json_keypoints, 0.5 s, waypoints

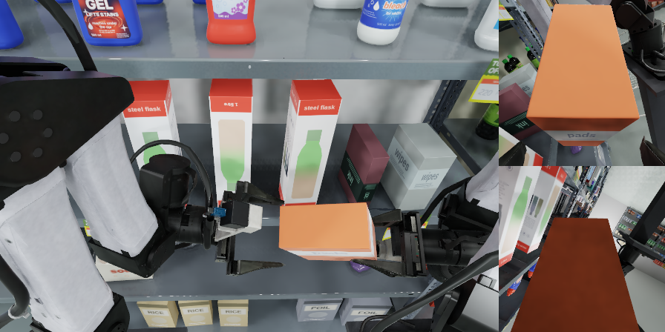R 168 -157 -250, 15 99 -8, -89 10 -45, 58. L 162 -10 -210, -4 -99 -15, -90 11 -43, 91. Camera -127 48 200, 73 -4 -68, -4 -100 2
{"right": {"points": [149.4, -275.0, -240.2, 202.4, -160.8, -232.2, 133.1, -152.8, -267.0]}, "left": {"points": [167.7, 108.1, -191.9, 112.3, -4.5, -233.7, 212.3, -16.3, -186.0]}}

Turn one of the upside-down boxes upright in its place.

{"right": {"points": [149.8, -275.0, -240.1, 195.4, -160.0, -235.9, 141.5, -153.7, -263.0]}, "left": {"points": [161.2, 63.6, -192.9, 108.3, -50.5, -234.3, 208.2, -59.9, -185.6]}}
